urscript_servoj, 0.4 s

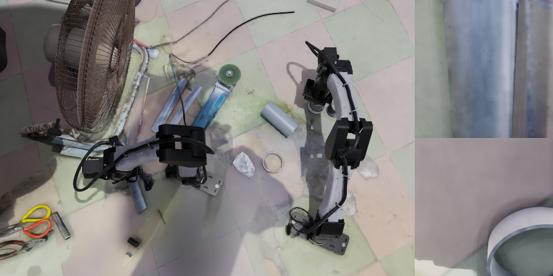R joints 23 137 120 -73 -2 18, 423 -40 47, -2 4 -100, 9 -99 -4, 28. L joints 118 83 44 -49 10 72, -84 441 39, 12 11 -99, 73 -68 1, 58. Camera -189 85 1258, 26 12 -96, 42 -91 0
servoj([0.4023, 2.3953, 2.0887, -1.2763, -0.0369, 0.3139]) # right
rq_move(177) # right
servoj([2.0679, 1.4505, 0.7598, -0.8492, 0.1694, 1.2489]) # left
rq_move(93) # left

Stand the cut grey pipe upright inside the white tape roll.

servoj([0.3371, 1.9563, 1.4511, -0.7763, -0.3789, -0.0147]) # right
rq_move(165) # right
rq_move(94) # left
